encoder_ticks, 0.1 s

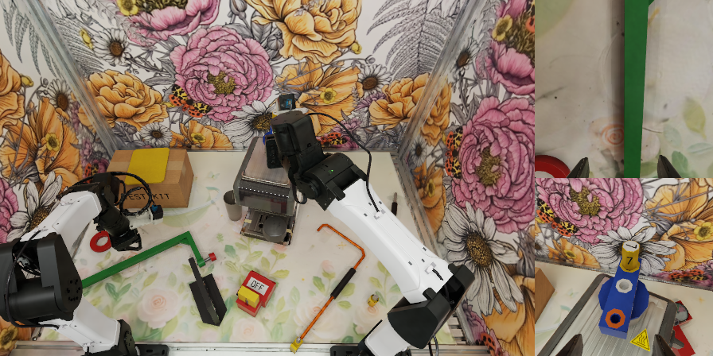R joints 40 91 104 -41 26 13, 389 -79 405, 89 16 -42, 18 -98 0, 49. L joints 12 94 67 -61 6 71, 288 344 94, 6 -10 -99, -86 -50 0, 49. Camera -124 -52 883, 64 1 -77, 1 -100 -1
2499,3081,3233,1576,2342,2197,49,2182,3119,2808,1351,2113,2853,49

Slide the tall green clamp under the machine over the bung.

2499,3081,3233,1576,2342,2197,49,2192,3138,2775,1355,2068,2862,50
